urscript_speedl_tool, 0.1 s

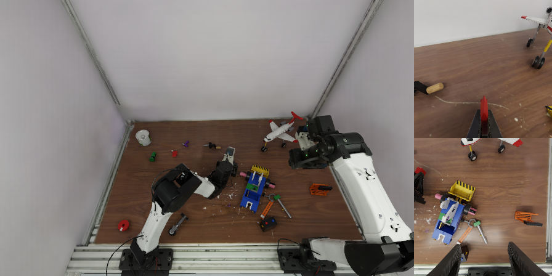R 319 624 385, -1 93 37, 100 1 0, 60. L 93 827 542, 36 30 88, 92 0 -38, 7. Camera 879, -3 77 64, 100 4 0

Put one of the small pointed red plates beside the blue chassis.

speedl(in_tool([0.000, 0.000, 0.000, 0.00, 0.00, 0.00]), a=5) # right
rq_move(90) # right
speedl(in_tool([-0.012, -0.002, 0.005, 0.00, 0.00, 0.00]), a=5) # left
rq_move(254) # left
